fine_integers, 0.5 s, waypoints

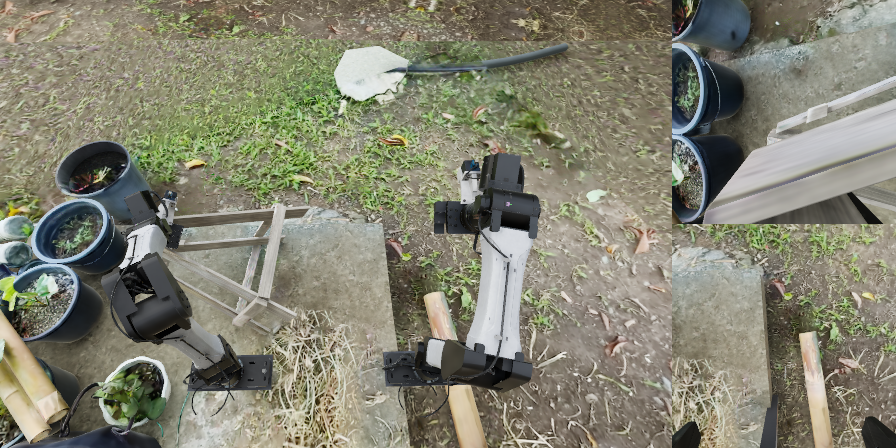R 272 -300 808, 44 -2 -90, -3 -100 0, 95. L 369 472 593, 42 36 -83, -8 -90 -43, 57. Camera -104 -20 1483, 48 -1 -88, -2 -100 0
27232,-30013,80760,30506,-520,7029,9460,36933,47181,59278,-26515,2381,-5619,5737

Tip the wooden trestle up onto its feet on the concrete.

27225,-30011,80760,30507,-518,7027,9460,38095,45660,65859,-25097,2961,-5598,1658
